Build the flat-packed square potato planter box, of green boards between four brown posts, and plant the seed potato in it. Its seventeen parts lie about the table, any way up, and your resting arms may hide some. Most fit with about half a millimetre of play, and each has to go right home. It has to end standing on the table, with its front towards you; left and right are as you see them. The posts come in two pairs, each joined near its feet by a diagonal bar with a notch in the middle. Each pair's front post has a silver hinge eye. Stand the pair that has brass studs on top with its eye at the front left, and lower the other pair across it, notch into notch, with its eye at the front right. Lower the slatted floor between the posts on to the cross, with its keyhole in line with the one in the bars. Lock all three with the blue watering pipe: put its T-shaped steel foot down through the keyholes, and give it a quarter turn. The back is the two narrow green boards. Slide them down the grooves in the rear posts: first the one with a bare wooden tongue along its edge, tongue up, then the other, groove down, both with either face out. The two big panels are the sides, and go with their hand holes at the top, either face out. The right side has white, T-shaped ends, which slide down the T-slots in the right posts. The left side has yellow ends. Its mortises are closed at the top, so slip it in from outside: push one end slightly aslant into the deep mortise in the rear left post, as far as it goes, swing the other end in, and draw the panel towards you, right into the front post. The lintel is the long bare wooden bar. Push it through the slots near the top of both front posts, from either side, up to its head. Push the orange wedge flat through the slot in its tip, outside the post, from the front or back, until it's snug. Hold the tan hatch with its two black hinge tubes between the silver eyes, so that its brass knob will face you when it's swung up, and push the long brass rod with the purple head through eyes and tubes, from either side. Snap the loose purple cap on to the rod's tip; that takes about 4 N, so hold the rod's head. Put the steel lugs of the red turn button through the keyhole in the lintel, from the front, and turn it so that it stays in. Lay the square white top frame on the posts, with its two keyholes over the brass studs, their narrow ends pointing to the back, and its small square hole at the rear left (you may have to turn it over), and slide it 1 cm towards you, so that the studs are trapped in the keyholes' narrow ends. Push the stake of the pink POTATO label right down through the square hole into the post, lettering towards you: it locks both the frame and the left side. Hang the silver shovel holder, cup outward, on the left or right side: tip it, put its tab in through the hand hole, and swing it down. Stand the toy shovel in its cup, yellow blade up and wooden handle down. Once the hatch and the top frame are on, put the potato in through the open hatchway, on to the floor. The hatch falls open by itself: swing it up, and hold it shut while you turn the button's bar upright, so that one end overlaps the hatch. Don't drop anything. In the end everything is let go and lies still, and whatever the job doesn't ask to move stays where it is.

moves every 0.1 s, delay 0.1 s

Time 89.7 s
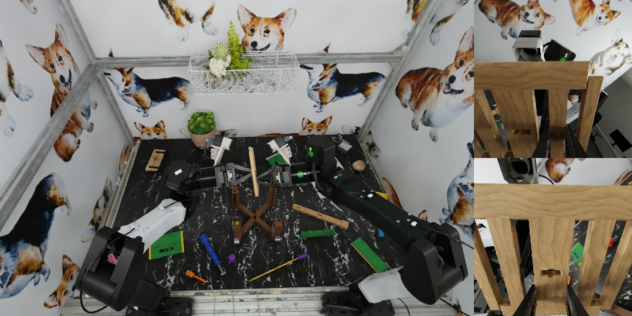C549 R513644351401516496509574567029 L512633351599484504490425435015

hold
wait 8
L500500499500500500514
L500500499500500500508
L493501500500500500506
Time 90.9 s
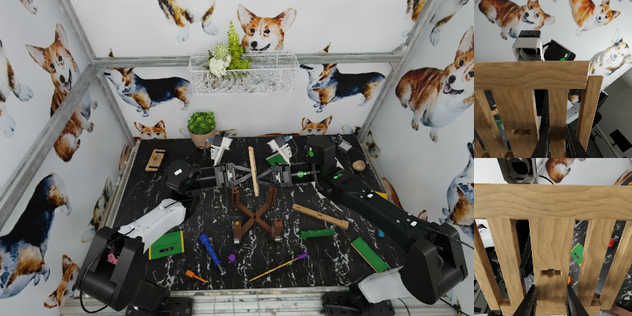C549 R513643351401515496509574567029 L512633351599483504490425434020

L486503501
R501502499 L481504501
R501502499 L479507501
R500502499 L481508500497500501500
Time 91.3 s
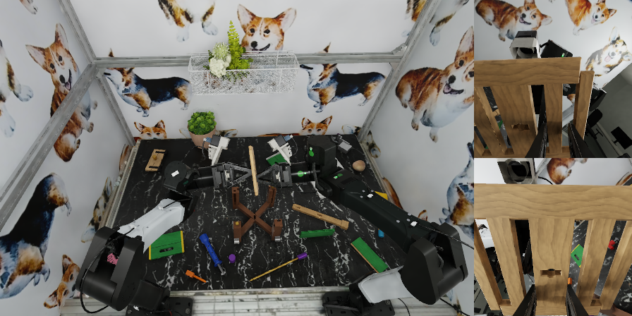C549 R513643351401515496508573567029 L509632350598483503489427432022

R500502499 L485507498496500501500
R501502499 L487507498496500501500
L487506499496500501500
L486506500496500501500
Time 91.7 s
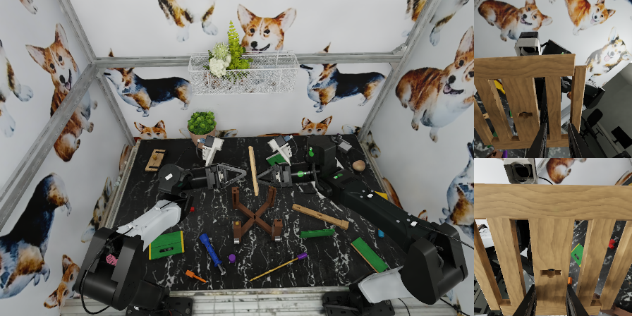C549 R513643351401515496509574567029 L506633350598483503490427432022

L487507500496500501500
L490507500496500501500
L493508500495500501500
L495507501495500501500
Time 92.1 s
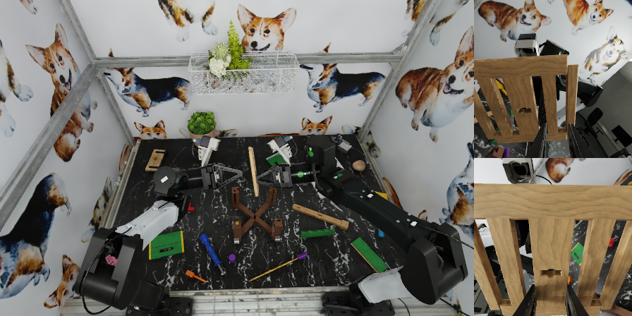C549 R513644351401516496509574567029 L503632350598483503489428431022

L495508502495499501500
L495508503495499501500
L495508503494499501500
L496507503495499501500
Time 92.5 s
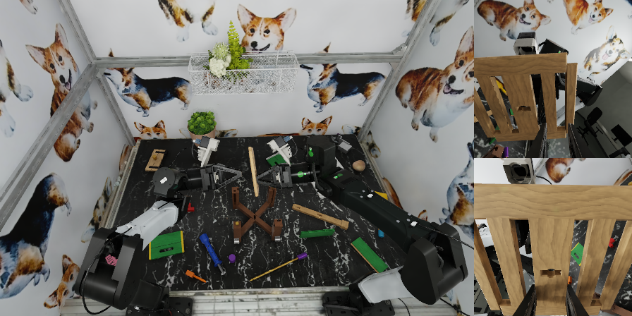C549 R513644351401516496509574567029 L502633349598483503489428432022

L498504501497500501500
L500502501
hold
hold
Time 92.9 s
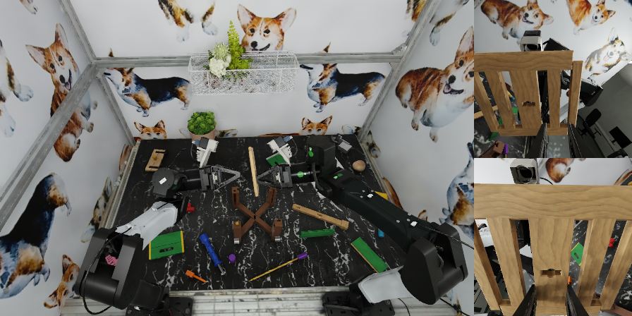C549 R513644351401516496509574567029 L502634350599483503490426434022

hold
hold
hold
hold
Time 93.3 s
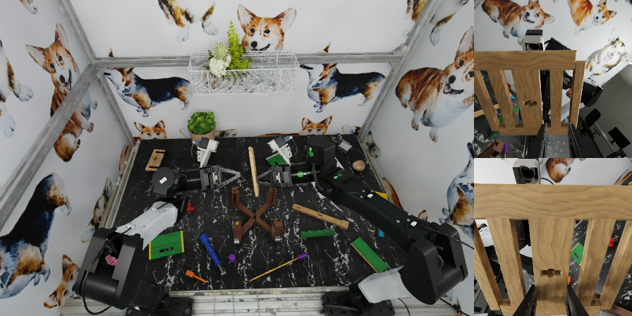C549 R513644351401516496509574567029 L502634350599484504490425435022

hold
R501503501503498496490 L490511502505497501500
R502508502505496492490 L481522505509494502500
R503513503506494488490 L474533506512491504500
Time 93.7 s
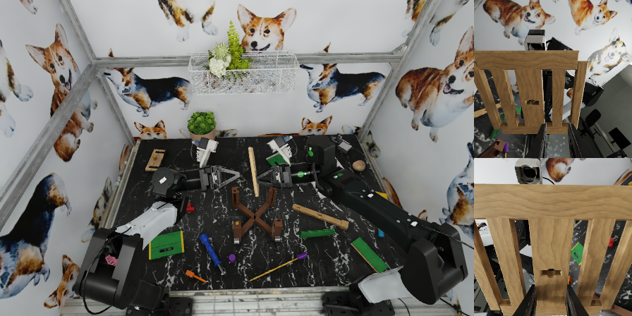C549 R513643351402517495509572568030 L500636351599484505492425434022

R502519503503495489490 L481525503512494503500
R504529501501494485490 L482526501515494504500
R505534500501493483490 L480528501518494505500
R504530501503493483490 L479533502517493506500
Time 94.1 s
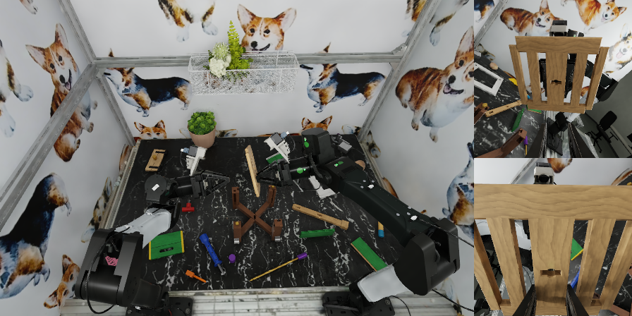C549 R513644352404526491510565575030 L493644352598487512500431428022

R506533499504493480490 L479537500519492508500
R507537497504492478490 L481538497521492510500
R507533497503493481490 L485532497518494509500
R508536496503492479490 L487532494519494510500
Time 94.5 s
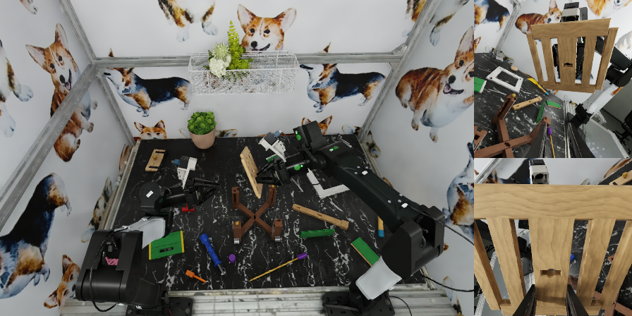C549 R514648354409540488514556581030 L486655352598492520512443419022

R508537494504491477490 L488535493521493512500
R506531495502492481490 L491531493517495510500
R507532494502492480490 L494535492517495512500
R509534494503491478490 L496540492518495513500
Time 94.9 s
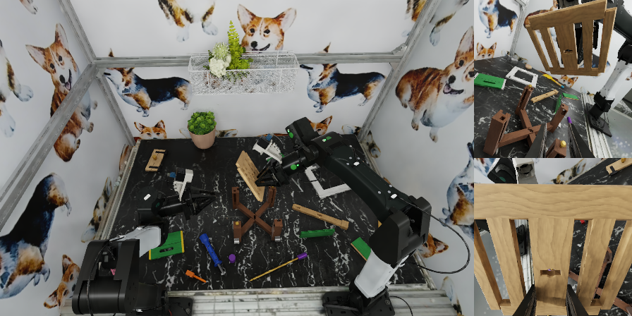C549 R515653354418555486516547587030 L482664350597498526523459412022

R507530495502492481490 L496537492515495511500
R508530495502492480490 L499540492514495512500
R510531495502493480490 L502541493515496513500
R509529496502493480490 L504542492515496513500
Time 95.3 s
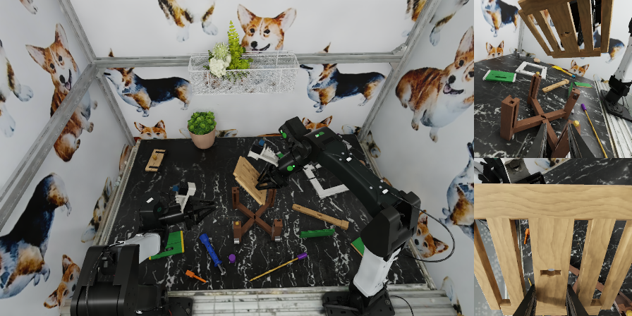C549 R516658355428568485516537591030 L481675347595505530530474408022

R509529495502493480490 L507544491515497513500
R509529495501493480490 L510547491514498513500
R510529496502493480490 L511548492515498514500
R509525496500495483490 L508532496515499511500
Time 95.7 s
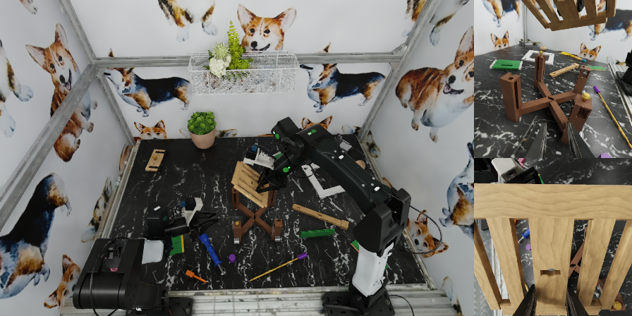C549 R516662355440579486514528595030 L483689344593514534536485408022

R511528496501493480490 L504514500514499507500
R511530496503492477490 L501501504512499503500
R512534497505490474490 L502498502508500502500
R513536496506490472490 L502500500504501501500
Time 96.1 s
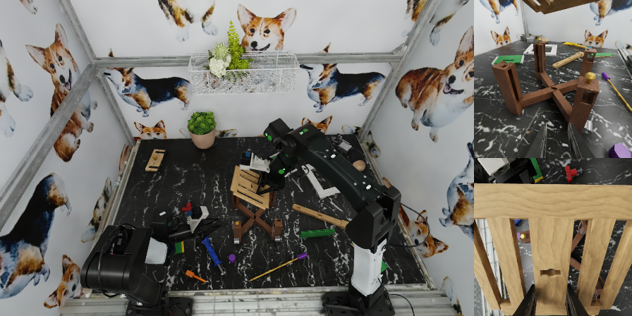C549 R517666356452587489511519598030 L484695343592517536537497407022

R516536498506490471490 L502501498
R517535499507490470490 L502501498
R518534500507490470490 L502501498
R518532500506491472490 L502501498
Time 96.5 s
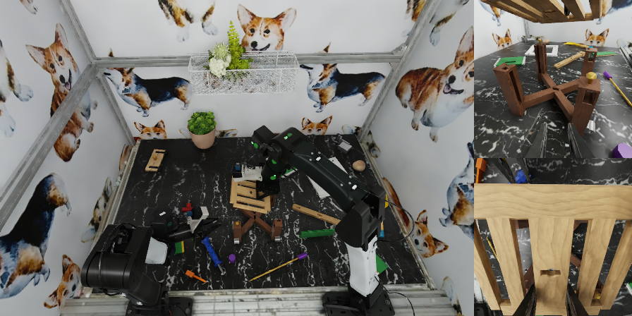C549 R518673357473596495503506600030 L484695343591517537537500407022

R518527499505493476490 L501501498
R516524499502495481490
R515521498500497486490
R513523496498499488490
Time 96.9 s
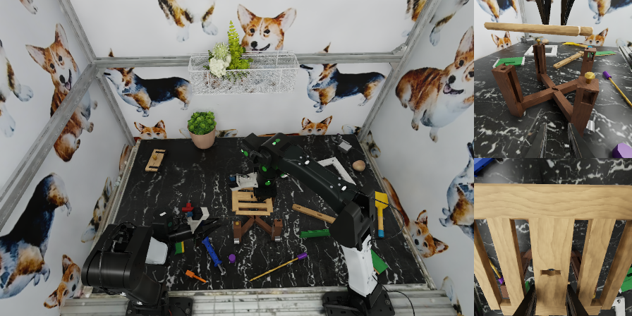C549 R519677358488599502496498600030 L484695343592517536537500407022

R512525495497499489490
R510525494497499490490
R508523495497499491490
R508520495497499492490
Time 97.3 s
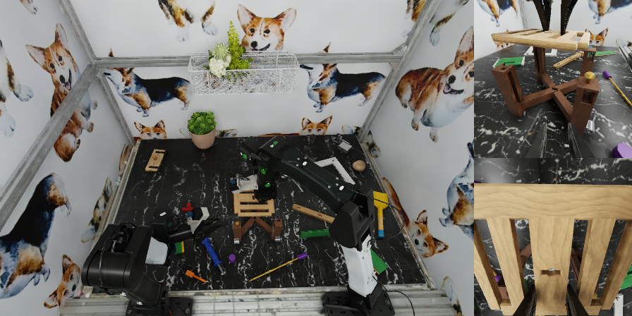C549 R520681358493600503495497600030 L484695343592517536537500407022

R508516494497499493490
R508516493496500493490
R508514493496500493490
R508513493496500493490
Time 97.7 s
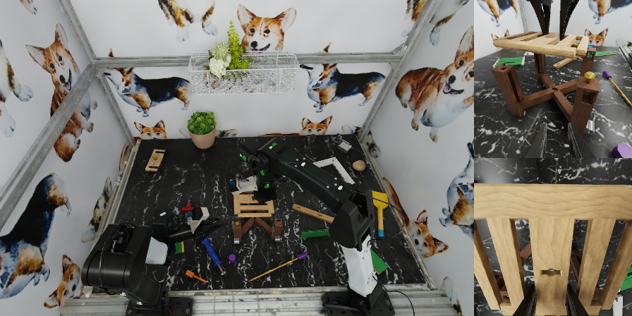C549 R520682358493600503494496600030 L484695343592517536537500407022

R508513493496500493490
R508512493496500493490
R507511493496500494490
R506508495497500496490
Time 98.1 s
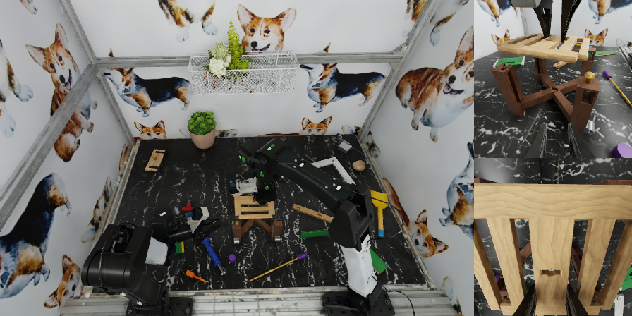C549 R521684358496600502494498600030 L484695343592517536537500407022

R504503497
R502500499
hold
hold
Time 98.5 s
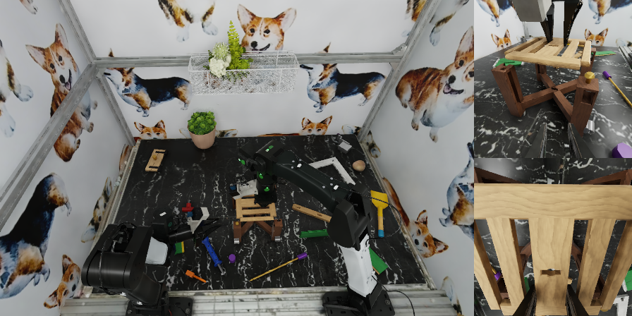C549 R522685357499600500494500600030 L484695343592517536537500407022

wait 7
R500501501
R501504501
R501505500
R502507499500500499490
R501506501
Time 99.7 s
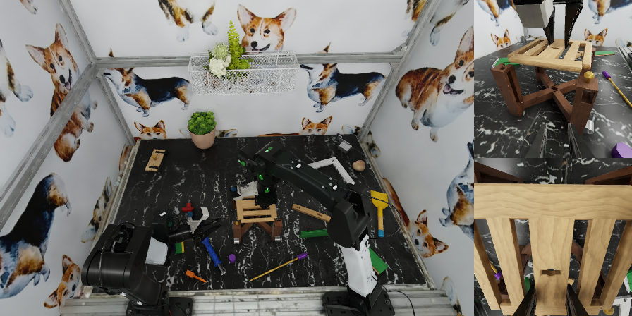C549 R523687356500600499494501600030 L484695343592517536537500407022

R500504502
R500502503
R499499503
R499498502
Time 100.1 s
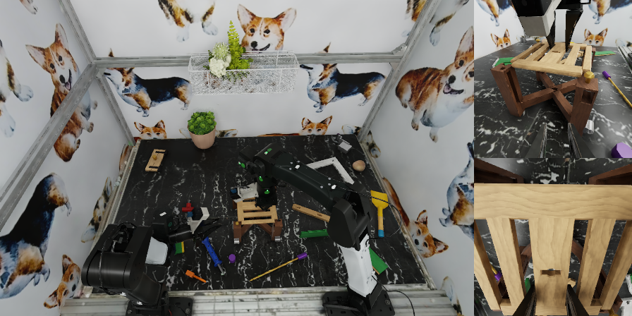C549 R523689356501600498494502600030 L484695343592517536537500407022

R500498502
R500498502
R500498501
R500497501
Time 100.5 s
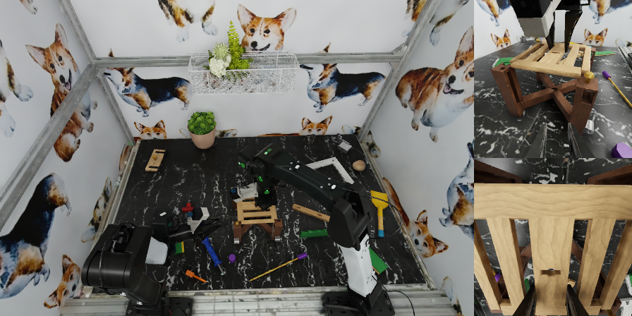C549 R523689356501600499494501600030 L484695343592517536537500407022

R500497501
R500497501
R500497500
R500497500
R500497501
R500497500
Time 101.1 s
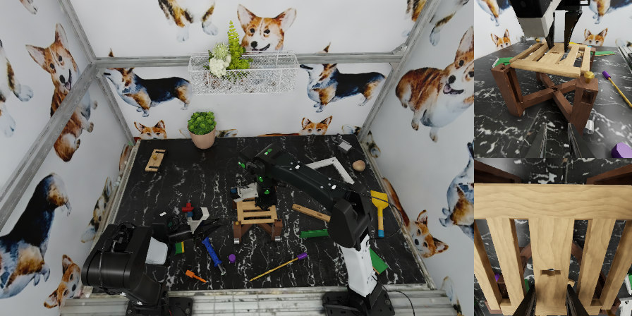C549 R523689356501600500494500600030 L484695343592517536537500407022

R500498500
R500498499
hold
hold
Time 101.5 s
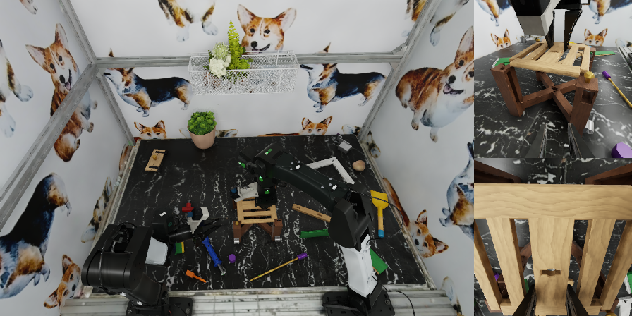C549 R523688356500600500494500600030 L484695343592517536537500407022

hold
hold
hold
R500500501499501501490
R500499502
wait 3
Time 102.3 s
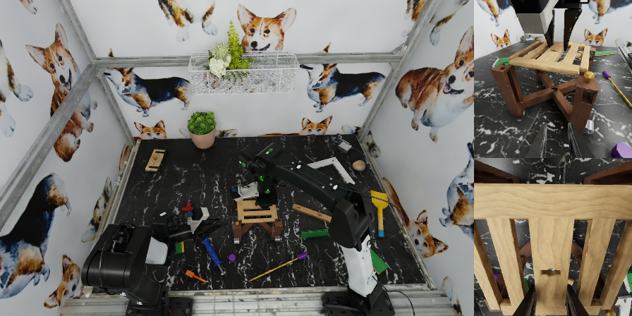C549 R523688357500600500494500600030 L484695343592517536537500407022

hold
R498500500
R497500500
R497500500
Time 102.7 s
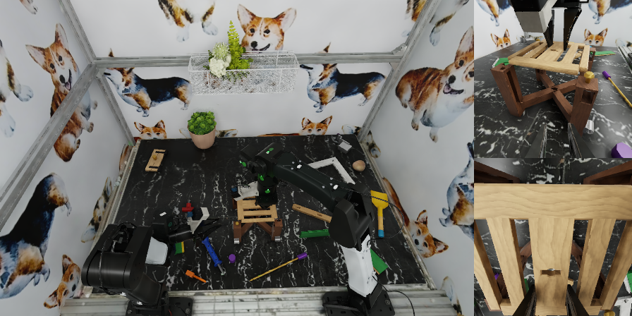C549 R523688357500600500494500600030 L484695343592517536537500407022

R498501500
R498502500
R499503499
R499503499
R499503499
R499503499
R500503500
R500503500
R500503500
R500503500
R500502500
R500502500
R500503499
R500504499499499499490
R500504499
R501503499
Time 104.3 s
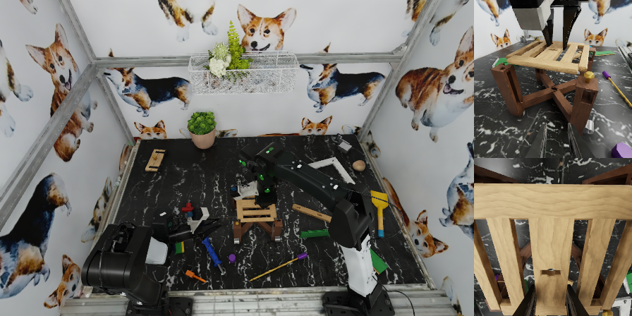C549 R522688357499600500494500600030 L484695343592517536537500407022

R501502499
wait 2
R501503499
R501505499
R501508499
R501510498
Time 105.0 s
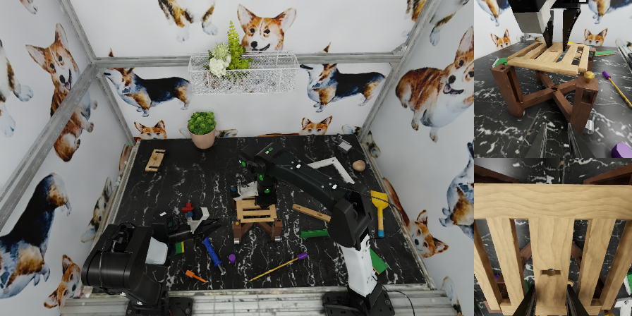C549 R523689357499600500494500600030 L484695343592517536537500407022

R500508499
R500505500
R500504499
R501503499
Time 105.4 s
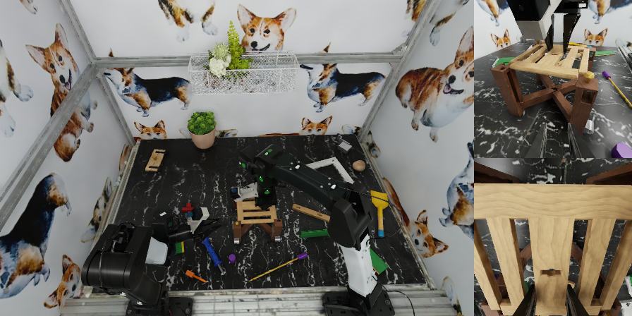C549 R523690357500600499494501600030 L484695343592517536537500407022

R501503499
R501503499
R501501499
hold
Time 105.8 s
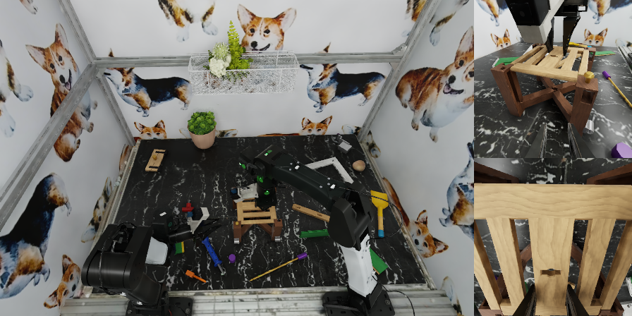C549 R523691357500600499494501600030 L484695343592517536537500407022

R501498499
R501498499
R500498499
R500498499
R500498499
R500498499
hold
R500506500
R500513500
R499520500
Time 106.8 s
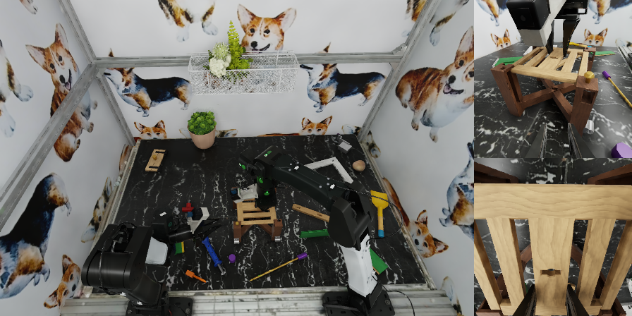C549 R523693357500600499494501600030 L484695343592517536537500407022

R498521501
R498521502
R497522502
R497521503
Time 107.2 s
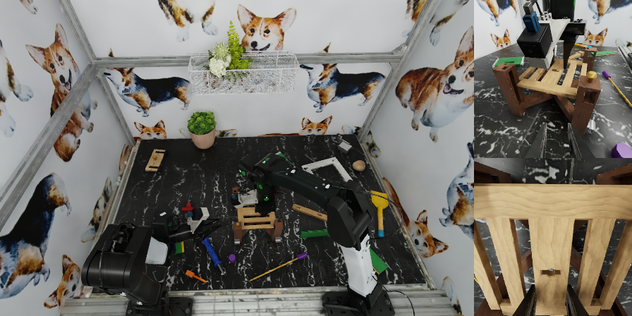C549 R523700356500600498494502600030 L484695343592517536537500407022

R497519503
R496517504
R496512504
R497511504
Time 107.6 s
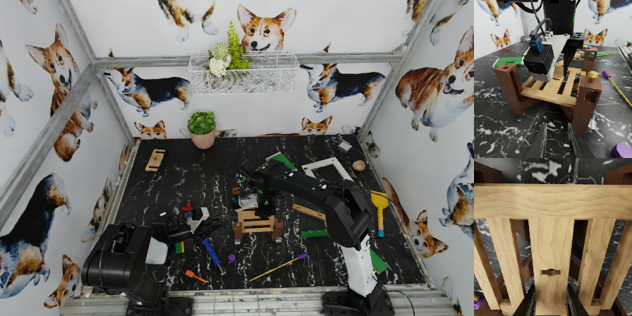C549 R523706356500600498494502600030 L484695343592517536537500407022

R497512503
R498513503
R497514503
R497515503
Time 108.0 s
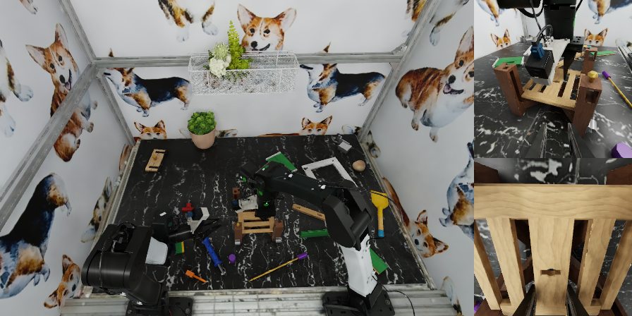C549 R523708356500600499494501600030 L484695343592517536537500407022

R497515503
R497513503
R498512502
R498510502
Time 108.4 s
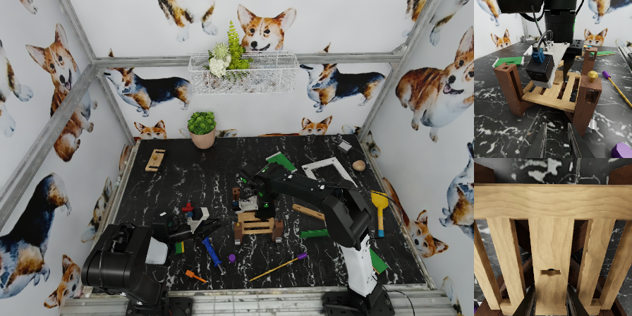C549 R523709356499600499494501600030 L484695343592517536537500407022

R498510502
R498509502
R498509502
R498509502
